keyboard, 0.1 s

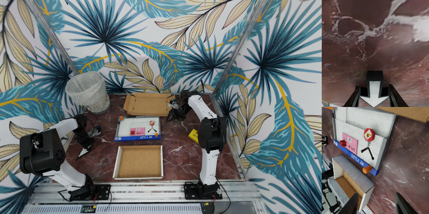R 73 672 419, -60 79 -14, 75 61 26, 55. L -471 779 281, -10 98 -18, 87 -1 -50, 40. Camera 798, 1 78 62, 100 -1 0

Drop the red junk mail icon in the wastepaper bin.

L> d4 r21 w4 i1
